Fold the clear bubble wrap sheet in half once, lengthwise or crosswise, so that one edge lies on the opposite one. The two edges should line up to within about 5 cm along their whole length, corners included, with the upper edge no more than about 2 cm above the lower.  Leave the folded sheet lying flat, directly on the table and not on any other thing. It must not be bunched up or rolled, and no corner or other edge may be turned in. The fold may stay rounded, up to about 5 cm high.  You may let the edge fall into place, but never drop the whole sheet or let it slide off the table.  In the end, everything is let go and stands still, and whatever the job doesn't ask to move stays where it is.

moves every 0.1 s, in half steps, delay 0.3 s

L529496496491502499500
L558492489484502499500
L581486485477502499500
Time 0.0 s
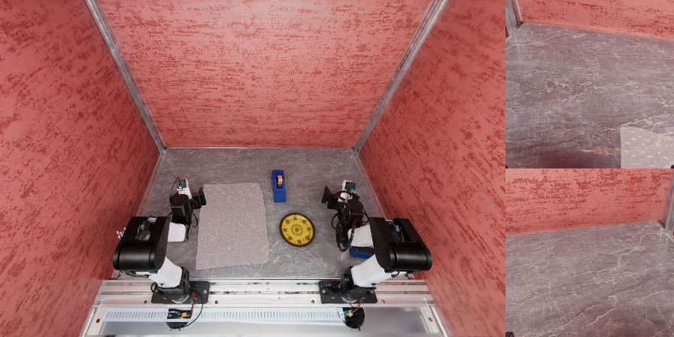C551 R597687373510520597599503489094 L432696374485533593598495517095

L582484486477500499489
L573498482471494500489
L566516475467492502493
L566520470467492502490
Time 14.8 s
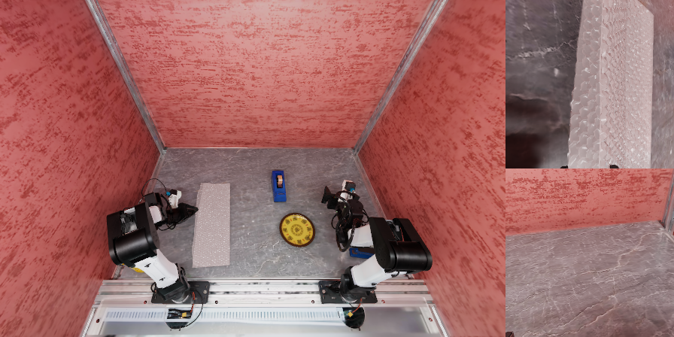C551 R597687373510520597599503489094 L438711355559562551568427509027

L471426492497502529523
L481440485493500524529
L487446484491500520518
L491464484491500516510
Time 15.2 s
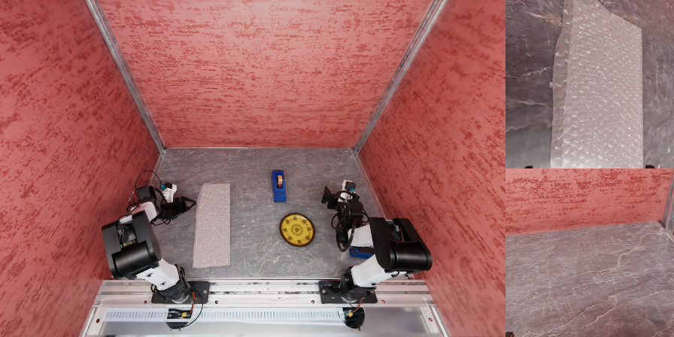C551 R597687373510520597599503489094 L434700357552566553576435506071

L493478488495500511500
L497492491495502507500
L500492493498502506500
L499490497501502506500
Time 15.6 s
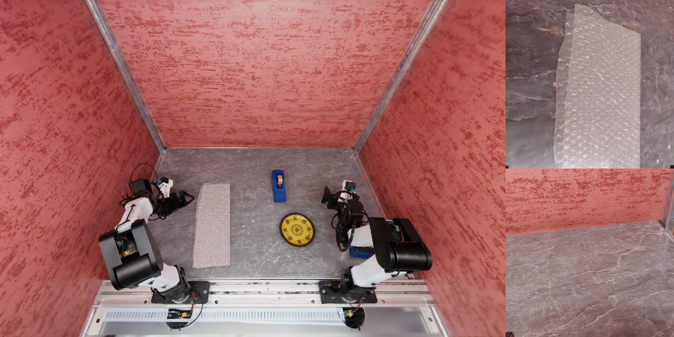C551 R597687373510520597599503489094 L431693356547572552581442508094

L497490501503500507500
L497488501503502507500
L497488501503502507500
L497488501503502507500
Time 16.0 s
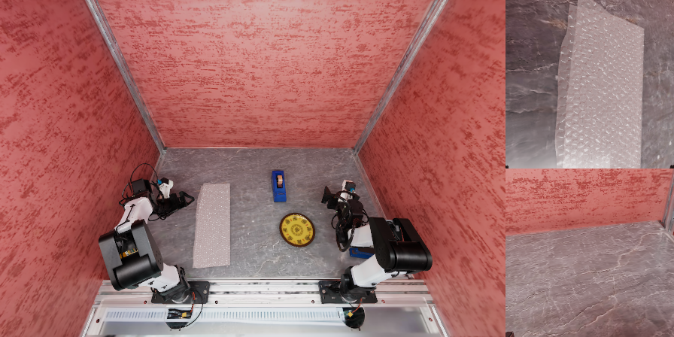C551 R597687373510520597599503489094 L431693355546573550581442510094

L497488501503502507500
L499488502503500507500
L499488502
L499488502
L499486502
L499486502
L499486502
L499486502
L499486502
L501488503
L502492501
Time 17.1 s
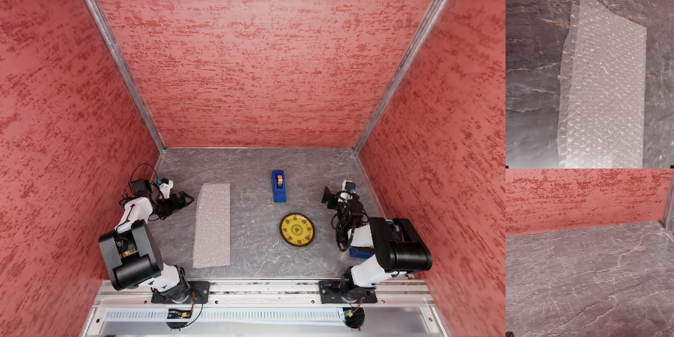C551 R597687373510520597599503489094 L431693354546574550581443510094

L501496503
hold
L499496502
L499496502
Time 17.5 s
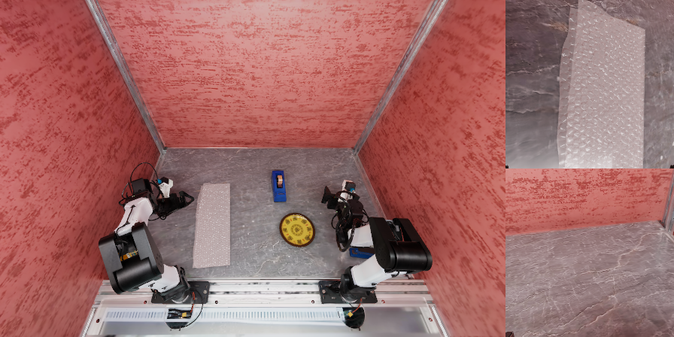C551 R597687373510520597599503489094 L431692355544574551583444509094

L499496502
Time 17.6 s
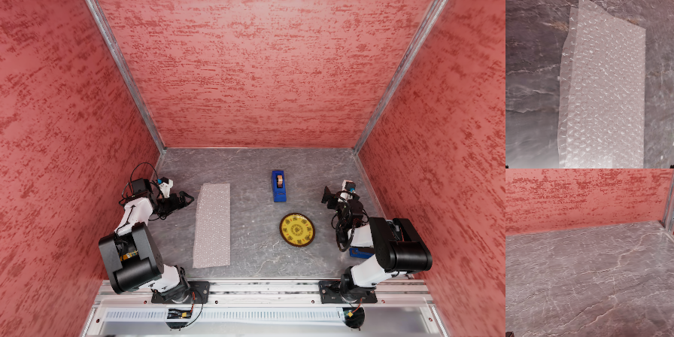C551 R597687373510520597599503489094 L431692354544574551583444509094

done
